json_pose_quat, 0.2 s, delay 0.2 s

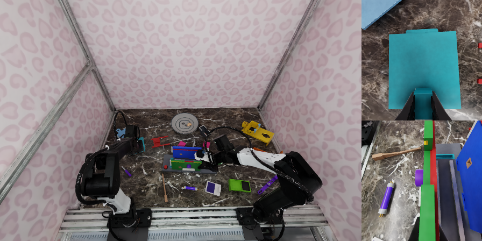R 226 -42 77, -2 75 -66, 100 -3 -5, 10. L 357 332 49, 42 13 -90, 26 -97 -2, 22. Camera -140 64 874, 66 -1 -75, -2 -100 0
{"right": {"position": [0.226, -0.042, 0.077], "rotation": [0.305, -0.661, -0.628, -0.278], "gripper": 0.010}, "left": {"position": [0.357, 0.332, 0.049], "rotation": [0.038, -0.966, -0.126, -0.222], "gripper": 0.022}}

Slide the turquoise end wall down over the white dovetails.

{"right": {"position": [0.224, -0.044, 0.073], "rotation": [0.302, -0.665, -0.629, -0.267], "gripper": 0.000}, "left": {"position": [0.332, 0.294, 0.070], "rotation": [-0.073, -0.964, -0.210, -0.144], "gripper": 0.000}}
